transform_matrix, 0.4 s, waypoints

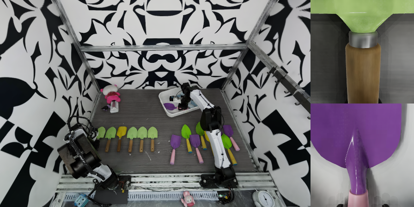R 527 -146 24, 14 21 -97, 96 -26 8, 39. L 190 461 17, 4 1 -100, 0 -100 -1, 23. Camera -120 64 884, 63 -1 -78, -1 -100 0
right matrix: 0.233 0.963 0.138 0.527 0.943 -0.259 0.210 -0.146 0.238 0.081 -0.968 0.024; gripper: 0.039
left matrix: 0.999 -0.004 0.038 0.190 -0.004 -1.000 0.007 0.461 0.038 -0.007 -0.999 0.017; gripper: 0.023

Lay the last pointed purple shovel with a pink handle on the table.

right matrix: 0.245 0.962 0.116 0.522 0.943 -0.265 0.202 -0.147 0.225 0.060 -0.973 0.017; gripper: 0.040
left matrix: 0.999 -0.005 0.035 0.190 -0.005 -1.000 -0.001 0.459 0.035 0.000 -0.999 0.017; gripper: 0.000
